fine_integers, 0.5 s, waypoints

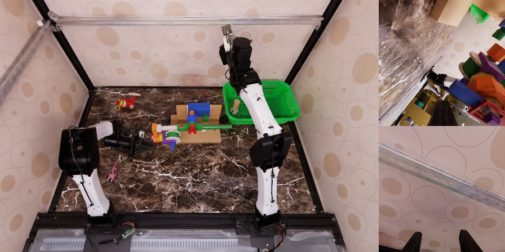R 638 -186 401, 100 -1 -10, 3 -91 40, 42. L 312 164 92, -4 -96 -27, 51 -25 82, 0. Camera -89 -15 912, 53 0 -85, 0 -100 0
63813,-18565,40061,20924,4348,18957,4221,31214,16353,9241,18055,4597,-4124,0

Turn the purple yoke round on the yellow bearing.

62333,-30070,21602,25310,6200,11054,4326,31214,16352,9244,18055,4597,-4124,0
